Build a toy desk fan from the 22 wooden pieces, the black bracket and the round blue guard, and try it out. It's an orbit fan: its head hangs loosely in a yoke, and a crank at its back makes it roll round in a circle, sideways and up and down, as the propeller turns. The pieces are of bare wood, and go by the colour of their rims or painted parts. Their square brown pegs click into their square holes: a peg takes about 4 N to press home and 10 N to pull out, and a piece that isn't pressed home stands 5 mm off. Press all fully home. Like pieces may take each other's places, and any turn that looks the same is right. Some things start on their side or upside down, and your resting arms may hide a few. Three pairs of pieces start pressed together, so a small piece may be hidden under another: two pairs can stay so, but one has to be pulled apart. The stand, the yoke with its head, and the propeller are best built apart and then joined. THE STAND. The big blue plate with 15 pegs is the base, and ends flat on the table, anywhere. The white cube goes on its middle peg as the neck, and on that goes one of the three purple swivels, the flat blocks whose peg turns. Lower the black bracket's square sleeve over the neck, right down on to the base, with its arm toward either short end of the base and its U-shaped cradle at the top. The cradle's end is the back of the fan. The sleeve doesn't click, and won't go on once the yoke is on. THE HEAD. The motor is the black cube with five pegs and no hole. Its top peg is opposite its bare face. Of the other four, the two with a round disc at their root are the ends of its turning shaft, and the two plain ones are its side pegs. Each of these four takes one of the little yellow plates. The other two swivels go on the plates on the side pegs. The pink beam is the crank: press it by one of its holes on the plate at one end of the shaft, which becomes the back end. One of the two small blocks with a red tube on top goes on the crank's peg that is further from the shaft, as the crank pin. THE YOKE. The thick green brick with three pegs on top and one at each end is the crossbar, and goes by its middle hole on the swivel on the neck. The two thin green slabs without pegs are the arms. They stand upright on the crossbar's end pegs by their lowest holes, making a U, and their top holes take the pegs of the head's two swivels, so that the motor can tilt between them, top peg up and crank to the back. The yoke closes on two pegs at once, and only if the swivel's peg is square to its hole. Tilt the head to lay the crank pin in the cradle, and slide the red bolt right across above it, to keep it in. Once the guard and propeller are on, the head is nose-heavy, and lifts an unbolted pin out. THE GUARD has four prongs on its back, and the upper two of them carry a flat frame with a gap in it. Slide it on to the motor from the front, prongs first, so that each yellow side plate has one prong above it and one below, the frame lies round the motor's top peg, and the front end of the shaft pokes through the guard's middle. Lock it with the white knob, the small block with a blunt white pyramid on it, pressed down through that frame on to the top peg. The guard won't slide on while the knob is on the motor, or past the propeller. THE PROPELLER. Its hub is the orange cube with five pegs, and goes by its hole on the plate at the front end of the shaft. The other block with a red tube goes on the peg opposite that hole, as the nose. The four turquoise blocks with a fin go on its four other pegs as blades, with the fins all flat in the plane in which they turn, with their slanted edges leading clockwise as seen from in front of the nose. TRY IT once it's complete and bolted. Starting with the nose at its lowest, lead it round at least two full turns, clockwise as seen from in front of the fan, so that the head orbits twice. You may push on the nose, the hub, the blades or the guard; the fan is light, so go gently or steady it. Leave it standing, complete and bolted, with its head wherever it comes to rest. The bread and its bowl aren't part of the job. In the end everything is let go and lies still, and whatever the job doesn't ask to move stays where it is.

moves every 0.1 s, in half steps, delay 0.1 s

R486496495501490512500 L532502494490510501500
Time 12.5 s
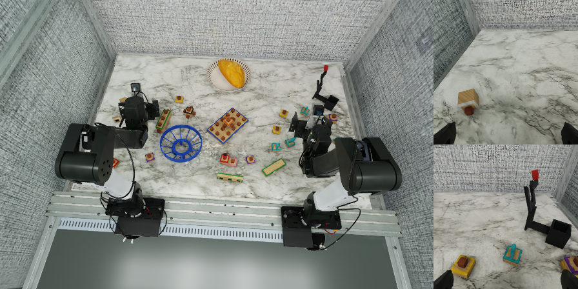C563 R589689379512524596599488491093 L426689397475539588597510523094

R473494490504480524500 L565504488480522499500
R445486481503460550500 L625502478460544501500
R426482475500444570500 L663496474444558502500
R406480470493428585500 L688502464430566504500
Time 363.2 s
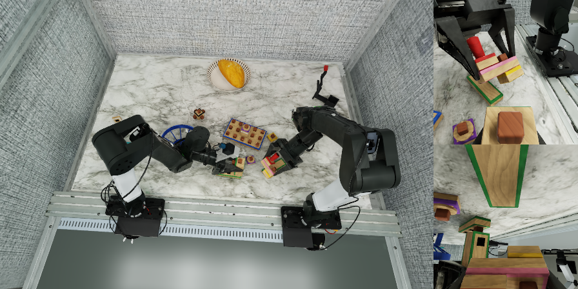C563 R550696330433569472549513414063 L522692329595527484484498401031

L500518500496496506490
L500518500496496506490
L500518500496496506490
L500518500497496508490
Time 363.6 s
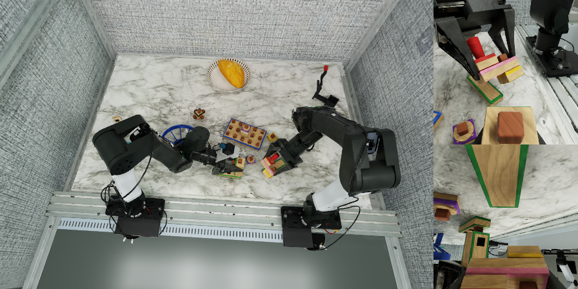C563 R550696330433569472549513414063 L522692329595527484484498401031

L500518500497496508490
L500518500497496508490
L500520500497496508490
L500520502497496508490
L500520502497496508490
L500522502497496508490
L500522502497496508490
L502522502497496508490
L502522502497496508490
L502522502497496508490
L502522500497496508490
L502520500497496508490
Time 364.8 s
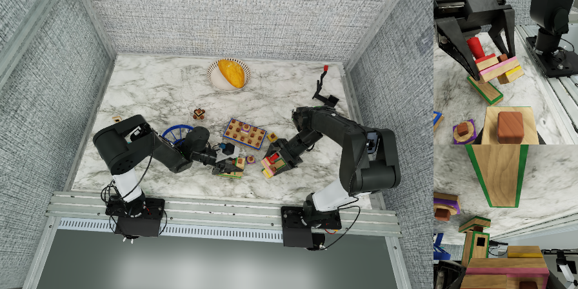C563 R550696330433569472549513414063 L522692329595527484484498401031

L500520498497496508490
L500522498497496508490
L498522498497496508490
L498522500497496508490
L498522500497496508490
L496522500497496508490
L498522502497496508490
L498524502495496508490
L498524502497496508490
L500524502497496508490
L500524502495496508490
L500522502495496508490
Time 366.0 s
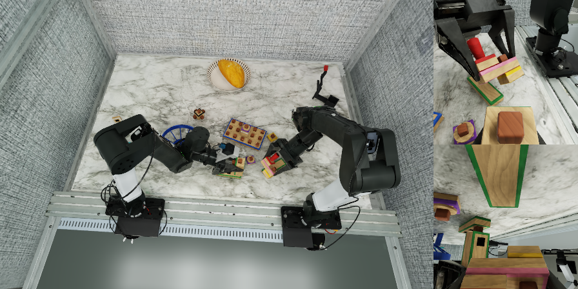C563 R550696330433569472549513414063 L522692329595526484484498401031

L500522502495496510490
L500522500495496510490
L500522498495496510490
L500522498495496510490
L498524498495496510490
L498524498495496510490
L496524498495496510490
L496524498495496510490
L496526500495496510490
L496526500495496510490
L496526500495496510490
L496526502495496510490
L496528502495496510490
L498528502495496510490
L498528502495496510490
L498528500495496510490
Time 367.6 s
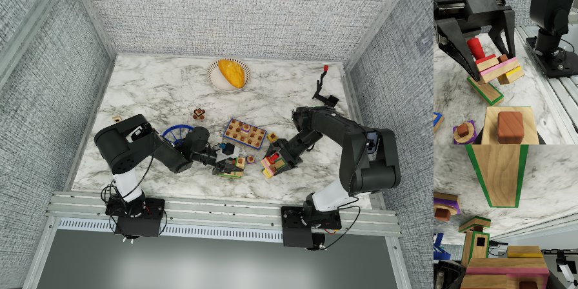C563 R550696330433569472549513414063 L522692329595526484484498401031

L498526500495496510490
L498526500495496510490
L498526498495496510490
L498526498495496510490
L496526498495496510490
L496526498495496510490
L496528498495496510490
L494528498495496510490
L494528498495496510490
L494528500495496510490
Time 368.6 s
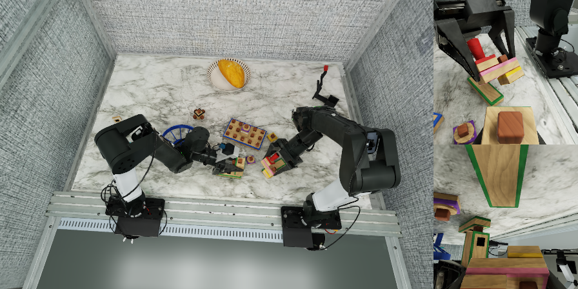C563 R550696330433569472549513414063 L522692329595526484484499401031

L494528500495496510490
L496530500495496510490
L496530502495496510490
L496528500495496510490
L498528500495496510490
